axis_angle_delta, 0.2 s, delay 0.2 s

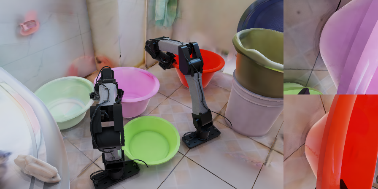R 423 -332 175, 9 -78 -62, -3 -62 78, 19. L 267 105 158, 42 -36 -84, 64 -53 55, 58. Camera -491 362 875, 68 -35 -64, -45 -89 0

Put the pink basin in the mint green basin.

right rotation: -0.87 0.40 0.30 0.1; gripper: 0.0
left position: 2.3 -1.5 -1.1; rotation: -0.28 -0.93 -0.22 3.4; gripper: 5.8
